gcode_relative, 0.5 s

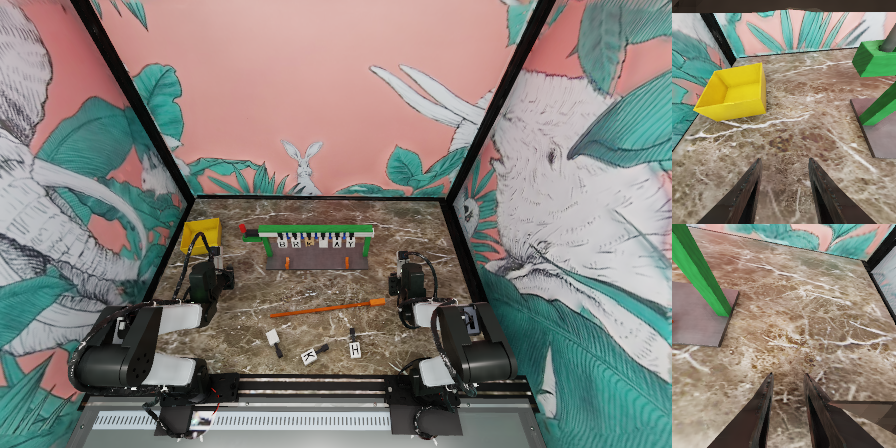R 344 -287 52, 80 -3 -61, 4 -99 11, 33. L 351 320 77, 86 13 -50, 10 -99 -10, 49. Camera -118 -55 897, 63 -1 -78, 0 -100 1

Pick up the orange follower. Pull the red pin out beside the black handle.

T1 G91 G1 X-11.2 Y51.5 Z12.5 A-2.7 B4.3 C11.3 S32.1
T2 G91 G1 X-11.7 Y-23.1 Z53.5 A-1.8 B-11.5 C-6.0 S47.5
